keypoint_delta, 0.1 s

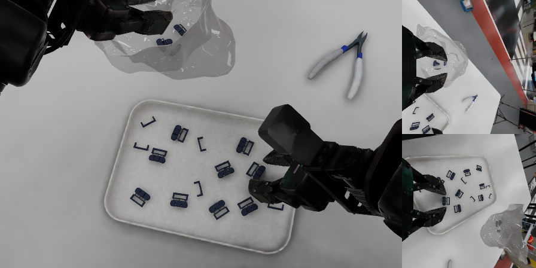R 39 834 268, -48 82 33, 57 0 82, 37. L -117 702 500, 51 72 47, 65 4 -76, 36. Camera 852, -7 92 37, 100 7 0

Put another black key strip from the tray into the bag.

R500504500503500503498500496 L507491484513496480516498495
